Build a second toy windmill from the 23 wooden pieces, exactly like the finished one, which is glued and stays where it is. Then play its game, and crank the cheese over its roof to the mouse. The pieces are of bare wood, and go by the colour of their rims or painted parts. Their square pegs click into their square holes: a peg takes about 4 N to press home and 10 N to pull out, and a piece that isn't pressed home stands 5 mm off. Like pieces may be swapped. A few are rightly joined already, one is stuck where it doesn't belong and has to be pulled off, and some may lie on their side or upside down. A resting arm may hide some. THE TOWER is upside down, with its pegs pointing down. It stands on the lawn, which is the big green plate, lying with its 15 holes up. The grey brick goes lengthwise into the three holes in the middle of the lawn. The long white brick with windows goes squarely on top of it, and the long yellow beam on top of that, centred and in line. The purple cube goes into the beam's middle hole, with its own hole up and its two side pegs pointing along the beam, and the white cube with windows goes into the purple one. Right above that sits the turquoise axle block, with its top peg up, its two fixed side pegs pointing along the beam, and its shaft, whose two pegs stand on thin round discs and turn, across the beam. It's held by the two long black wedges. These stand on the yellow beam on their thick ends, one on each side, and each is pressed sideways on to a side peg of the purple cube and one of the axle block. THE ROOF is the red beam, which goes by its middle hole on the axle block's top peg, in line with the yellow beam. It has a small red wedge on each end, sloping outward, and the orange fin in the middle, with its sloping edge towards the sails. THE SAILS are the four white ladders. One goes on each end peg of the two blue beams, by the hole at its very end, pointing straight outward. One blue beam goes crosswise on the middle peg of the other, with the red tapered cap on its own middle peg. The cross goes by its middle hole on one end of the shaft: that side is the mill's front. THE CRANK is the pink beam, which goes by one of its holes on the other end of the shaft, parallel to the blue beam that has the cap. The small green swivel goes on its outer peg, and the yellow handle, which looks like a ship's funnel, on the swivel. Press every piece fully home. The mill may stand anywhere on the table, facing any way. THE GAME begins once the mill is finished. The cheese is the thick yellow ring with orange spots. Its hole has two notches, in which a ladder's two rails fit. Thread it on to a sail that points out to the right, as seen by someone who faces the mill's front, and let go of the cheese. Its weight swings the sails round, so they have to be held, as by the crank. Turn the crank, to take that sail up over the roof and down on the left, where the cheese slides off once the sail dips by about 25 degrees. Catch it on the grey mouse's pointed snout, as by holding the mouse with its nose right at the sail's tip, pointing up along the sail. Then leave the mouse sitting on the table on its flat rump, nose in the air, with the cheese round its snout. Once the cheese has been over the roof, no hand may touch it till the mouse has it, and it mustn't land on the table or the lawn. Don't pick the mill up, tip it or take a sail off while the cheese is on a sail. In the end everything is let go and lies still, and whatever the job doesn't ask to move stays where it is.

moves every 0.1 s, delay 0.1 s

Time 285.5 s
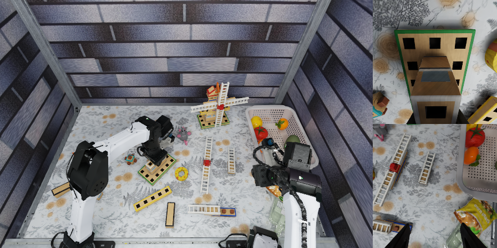C551 R568671334490582557599500517061 L467708363499600498576500435031

L500504500
L500504500
L500504500
L500504500
L500504500
L500504500
L500504500
L500502500
L500500500
L500500500500500500527
L500500500500500500527
L501500501500500500524
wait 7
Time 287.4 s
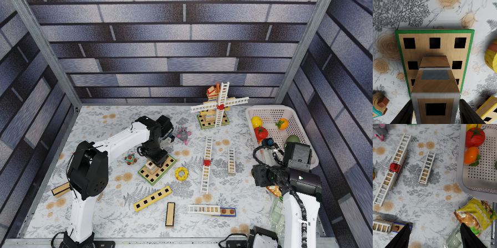C551 R568671334490582557599500517061 L468707363499600499576500435057

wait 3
L499502499
hold
hold
L499502499
L499502499
hold
hold
L499496499
L500489499
L500475499
L500462499
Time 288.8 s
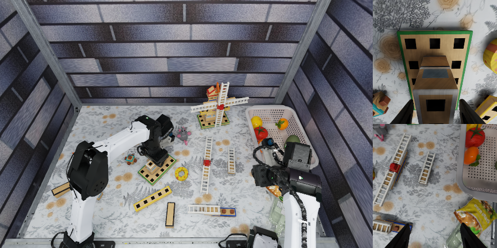C551 R568671334490582557599500517061 L468705363499600499576500435057

L498459484501504498509
L495462468502507497509
L491470445503511495505
L492470436506514492500
L494480434508515489500
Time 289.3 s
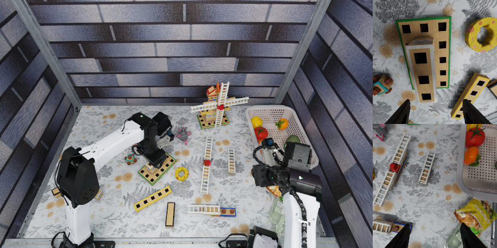C551 R568671334490582557599500517061 L465693350501600501570500429066

L499491438509514487500
L502506446509513487500
L505514453509513487500
L508515469508511487500
L510513481508509488500
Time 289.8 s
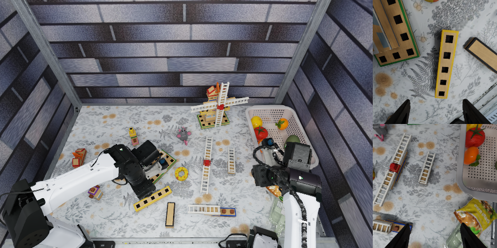C551 R568671334490582557599500517061 L462696325511599507555500417066

L513511495506506489500
L514511501505504491500
L513508505504502493500
L511507505503502494500
L509504503502501495500
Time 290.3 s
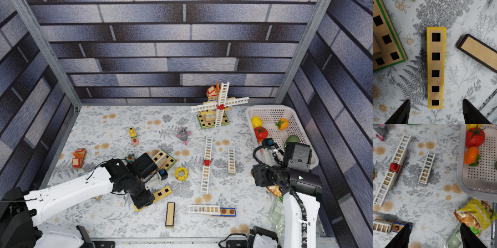C551 R568671334490582557599500517061 L464701323517598512551501414066

L506503501501501496500
L505502500500501497500
L504501499500501497500
L503501499
L503501499
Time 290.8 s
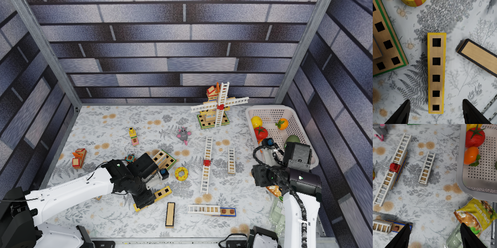C551 R568671334490582557599500517061 L465701324519597513551501414066

L503501499
L503501498
L503501498
L502501499
L503500499
L502500499
L502500499
L502500499
L502500499
L502500499
hold
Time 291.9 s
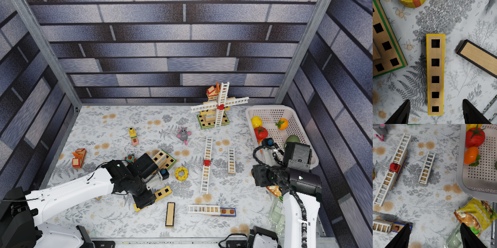C551 R568671334490582557599500517061 L465702324520597512551501414066

hold
hold
L503510502
L504519503
L506524504500500499500
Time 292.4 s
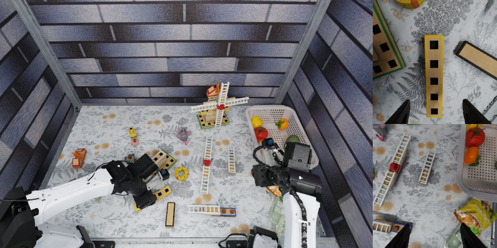C551 R568671334490582557599500517061 L466704324521597512550500414066

L506519505
L507515506
L507512506
L506513505501500498500
L504513504
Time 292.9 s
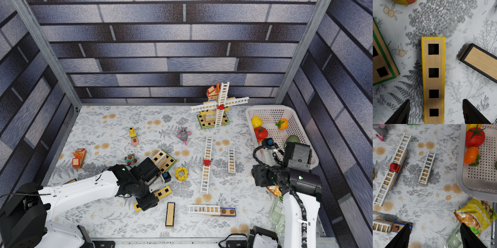C551 R568671334490582557599500517061 L467711325522597512550499414066

L504512504
L504511504
L504511504
L503511503
L502508503
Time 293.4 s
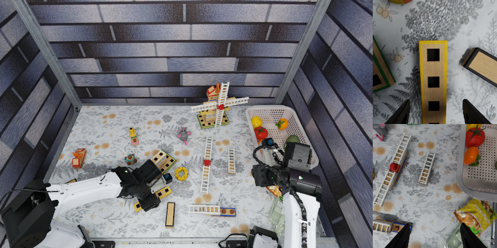C551 R568671334490582557599500517061 L468714325523597512550499413066

L501506502
L500504501
L500504500
L499504500
L499503501
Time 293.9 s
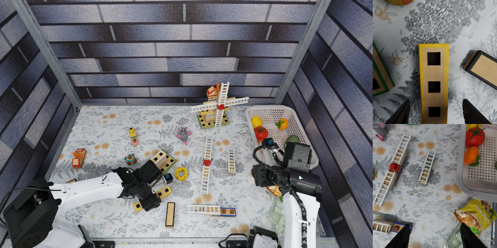C551 R568671334490582557599500517061 L469715326524596513550499413066

L499503500
L499503500
L499503500
L499503500
L499503500
L499503500
L499502501
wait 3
L500500500501500500460
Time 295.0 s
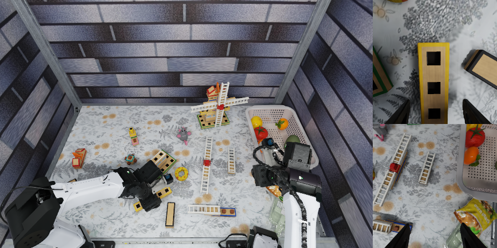C551 R568671334490582557599500517061 L469716326523597512550499413066

L500500500501500500460
L500500500501500500460
L499500501500499500470
L499500501500499500470
L500500501500499500470
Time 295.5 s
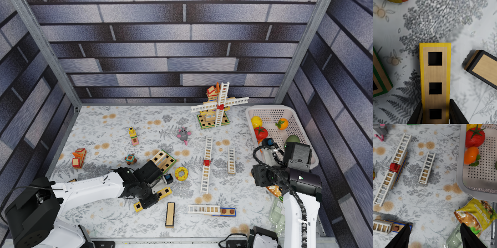C551 R568671334490582557599500517061 L469716326523597512550499413031

L500493500
L500487500
L500472502
L500458504
L502440523501494499490
L500430539501489499490
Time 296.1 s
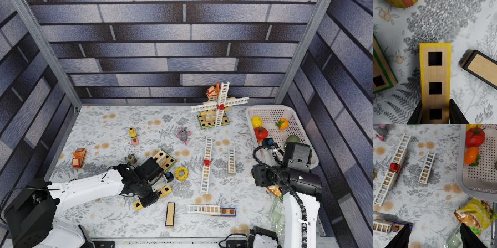C551 R568671334490582557599500517061 L470707328523597512551499414031

L496434555500486501490
L493447560497485504490
L490469557494485506490
L489480555494485506490
L489492542495486505490
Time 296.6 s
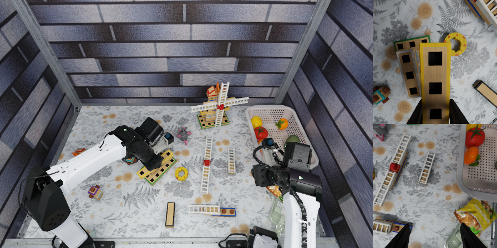C551 R568671334490582557599500517061 L472686356521596519567500426031

L491499533496486504490
L492506516497489504490
L494509507498492503490
L495509502499495502490
L496509501500496501490
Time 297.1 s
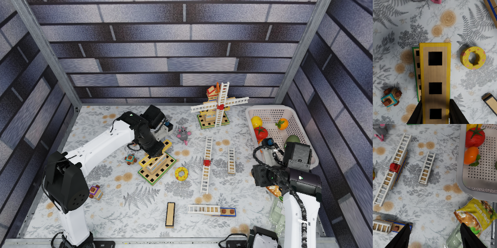C551 R568671334490582557599500517061 L471689364517597517574499433031

L496508502500496501490
L497504503501496501490
L498500504502497500490
L497499504502497501490
L497499503501497501490
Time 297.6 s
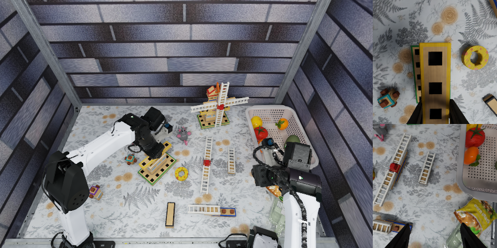C551 R568671334490582557599500517061 L470691364516597516574499433031

L497498503501497501490
L497499503501497501490
L497498503501497501490
L497498503501497501490
L497498503501497501490
L497498503501497501490
L497498503501497501490
L497498503
L498498502
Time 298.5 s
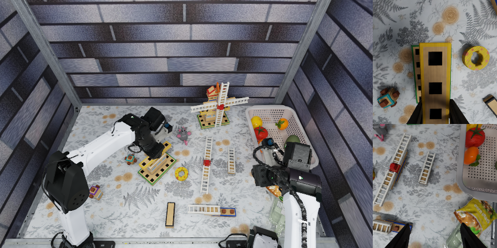C551 R568671334490582557599500517061 L470691364516597516576499434031

L499499502
L499498501
L500498501
L500498501
hold
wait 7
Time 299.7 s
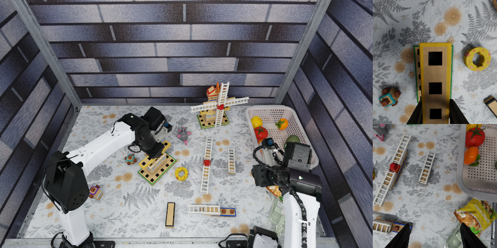C551 R568671334490582557599500517061 L470691364515597517576500435031

hold
L498501500501500499490
L498501501503500499490
L498505501503500499490
L498507500503500498490
L499506500503500498490
L500504501504500497490
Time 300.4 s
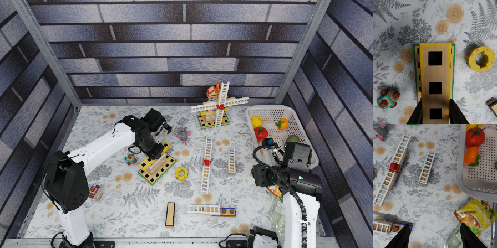C551 R568671334490582557599500517061 L469695364514598517577500436031

L501500502504500497490
L501497501504500497490
L500495500504500498490
L500494500503500498490
L500494500503500498490
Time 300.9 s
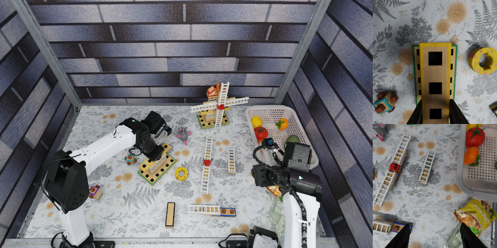C551 R568671334490582557599500517061 L469696365515597518577500436031

L500493500503500498490
L500493500503500498490
L500493500503500498490
L500493500503500498490
L500493500503500498490
L500494500503500498490
L500495500
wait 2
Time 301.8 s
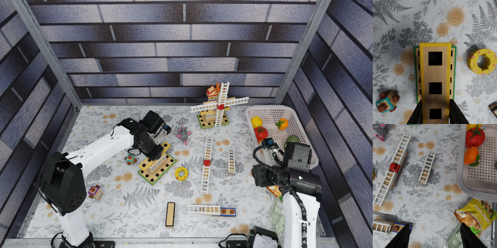C551 R568671334490582557599500517061 L469694365517596521577501436031

L500502499
L500502499
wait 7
L500501499
hold
hold
hold
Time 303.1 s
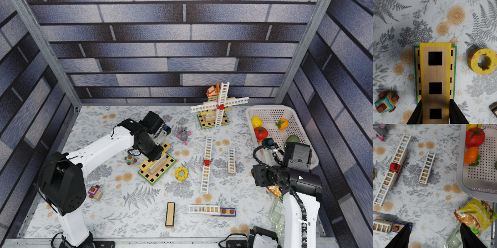C551 R568671334490582557599500517061 L469695364516597520577500436031

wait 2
L500501500
L500502500500501501490
L500503500
L500503500499500501490
L500504500
L500505500
L500505500
L500505500
L500505500
L500505500
L500505500
L500505500
L500505500
L500505500
L500504500
L500504499
L500502499
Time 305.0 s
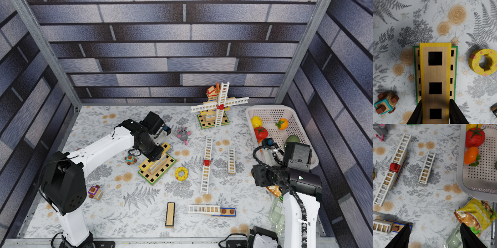C551 R568671334490582557599500517061 L469696365516597520577501436031

L499502499
L499502499
L499502499
L499502499
L499502499
L499502499
L500502499
L499502499
L499502499
L500503499499501501490
L501505499
L500505499498501501490
L500506499
L500506499
L500506499
L500506499
L500506499
L500506499
L500506499
L500506499
L500506499
L500506499
L499506499
L499506499
L500506499
L500506499
L500496499
L500487499499501500490
L500488499
L499488499
L500489498
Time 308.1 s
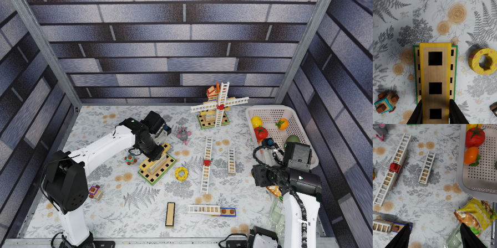C551 R568671334490582557599500517061 L469696365515597519577500436031

L500488499
L501488499
L500488499
L501488499
L500488499
L500488499
L500488499
L500488499
L500488499
L500488499
L501489500
L502490501
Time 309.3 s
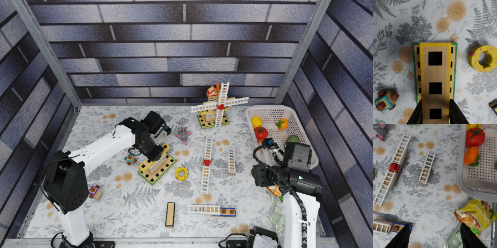C551 R568671334490582557599500517061 L469695364514598517576500435031

L502491502503500498490
L502493502503500498490
L502492502503500498490
L502492503503500498490
L502493503503500498490
L502493503503500498490
L502493503503500498490
L502492503503500498490
L502492503503500498490
L502493503503500498490
L502493503503500498490
L502496503503500498490
L502498503504500497490
L502498503504500497490
L502498502504500497490
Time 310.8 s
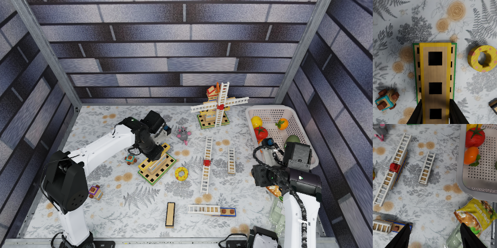C551 R568671334490582557599500517061 L469695364515597518576500435031

L502497502503500498490
L502496502503500498490
L502496502503500498490
L501496502503500498490
L501496502503500498490
L501496501503500498490
L501496501503500498490
L501496501502500498490
L501496501
L501497501
L501496501502500498490
L501496501
L502496501
L502497500
L502496501
L501497501
L501497501
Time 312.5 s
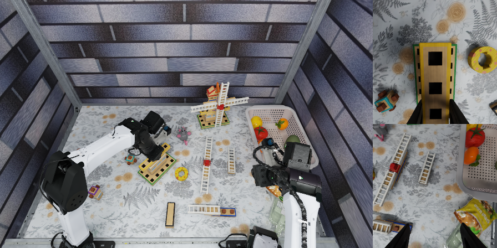C551 R568671334490582557599500517061 L469695364515597518576500435031

L502496501
L502496500
L502496500
L501497501
L501496501502500498490
L501497501
L502497500
L502497500
L502496501
L501497501
L501498501
L501498501
L501498500
L502498500
L502498500
L501498500
L501498501
L501498501
L501498500
L502498500
L502498500
L502498501
L501498501
L501498501
L501498501
L501498500
L502498500
L502498500
L502497501
L501497501
L501497500
L501497500
L501497500
L501497500
L502497500
L502497500
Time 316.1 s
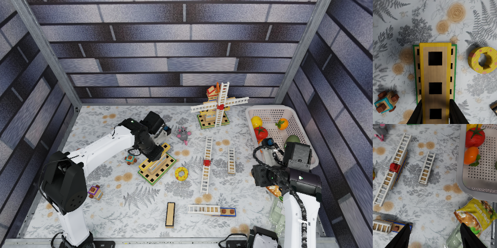C551 R568671334490582557599500517061 L469695364516597519576501435031

L501498500
L501500500
hold
L501501500
L500502500
L500504500499500500490
L500504499
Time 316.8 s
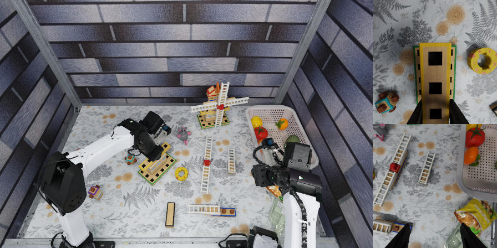C551 R568671334490582557599500517061 L469695364516597520576501435031

L501504500
L501505500
L501505500
L501505500
L501505500
L501505500
L500504500
L500504499
L500503500
L500503500
L500503500
L500503500
L500503500
L500503500
L500503500
L500503499
L500503500
L500503500
L500504500499499501490
L500505500
L499506500498499502490
L499506501
L499506500
L499506501
L499506501
L499506501
L499506500
L499506501
L499506500
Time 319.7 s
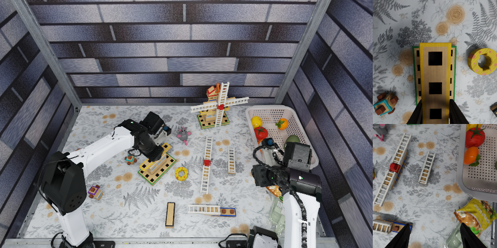C551 R568671334490582557599500517061 L469696364516597520576500435031

L499505500
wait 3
L500502500500500500490
L500503499
L499509497499500501490
L497514495497500502490
L495521493495500503490
L494527491493500505490
L492533488491500506490
L491539486490500507490
L489545483488500508490
L487550480486500510490
L487548481486500509490
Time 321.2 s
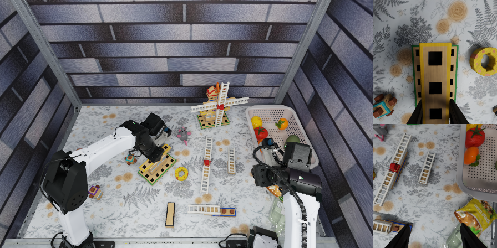C551 R568671334490582557599500517061 L469699364516597518576500435031

L488546481487500509490
L488546481487500509490
L488546481487500509490
L491532486490500507490
L494518490494500504490
L497504495498500502490
L500491500501500499490
L500491500
L500492500
L500492499
L500492499
L500492499
L500492499
L500492499
L500492499
L500492499
L500492499
L500493500
L501493501
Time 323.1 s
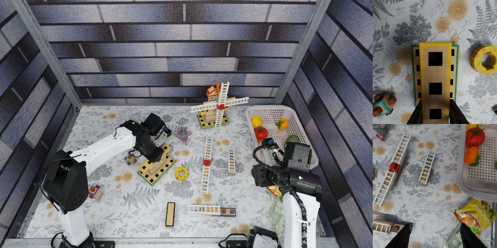C551 R568671334490582557599500517061 L469698364515597517576500435031

L501493502
L502494502
L502494503
L502491502503500498490
L502489503503500499490
L502489503503500499490
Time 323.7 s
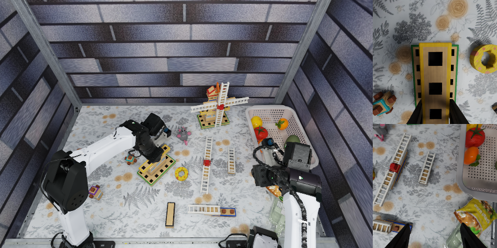C551 R568671334490582557599500517061 L468698363514598517576500435031

L502489503503500498490
L503491504503500498490
L503491504503500498490
L503491505504500498490
L504491505504500498490
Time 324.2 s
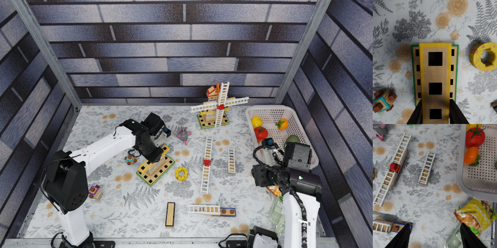C551 R568671334490582557599500517061 L468698363514598516576500435031

L504492505504500498490
L503492505504500498490
L504492505504500498490
L504492505504500498490
L504492505504500498490
L503492505504500498490
L504492505504500498490
L504492505504500498490
L504492505504500498490
L504495505504500498490
L504498505504500498490
L503499505504500498490
L503502505503500498490
L502505503503500498490
L501507502
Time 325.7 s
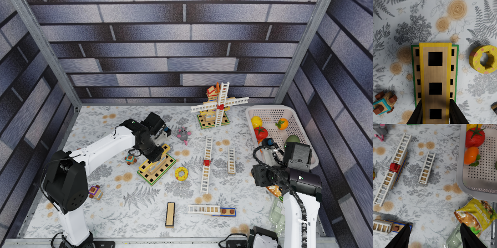C551 R568671334490582557599500517061 L469697364515597518576500435031

L500506501
L501503501
L501502501501500499527
L500502500501500500527
L500502500501500500524
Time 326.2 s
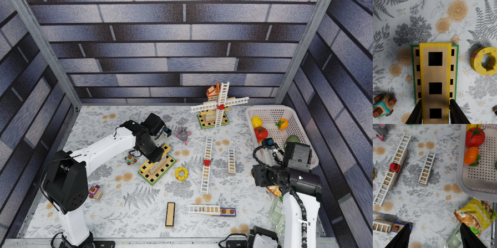C551 R568671334490582557599500517061 L469698364516597519576500435056

L500503499
L500503499
L499503499
L499503499
L499503499
L499503499
L499503499
L499503499
L499503499
L499504498
L498504498
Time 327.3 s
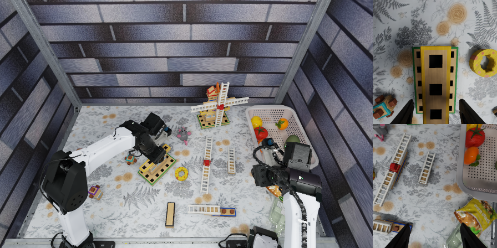C551 R568671334490582557599500517061 L469698365516597520576500435057

L498505497
L498504497
L498504497
L498504498
L498504498
L498504498
L497498496
L496492495
L494478492
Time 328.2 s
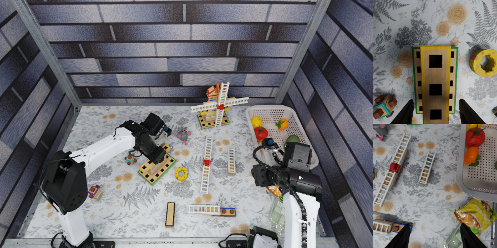C551 R568671334490582557599500517061 L469697365517597520576500435057

L493466489
L500463475496492502509
L507467460493485503509
L515485436489477504505
L518499423486472506500
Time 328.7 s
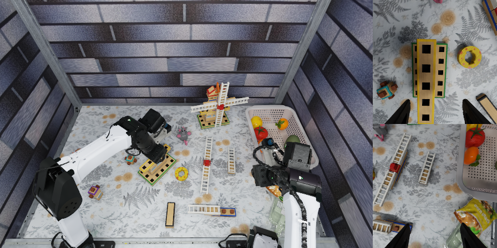C551 R568671334490582557599500517061 L474685355516597519581498441065

L517513418485468507500
L515524418485465508500
L511534427486464509500
L510538435487463509500
L507536452489465508500
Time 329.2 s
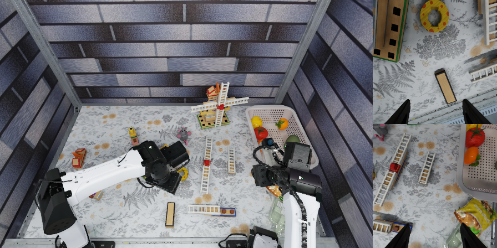C551 R568671334490582557599500517061 L485691322507600507595496468065

L505537463490467507500
L502535479492475506500
L498533489494482506500
L497527496496489505500
L497524498497494505500
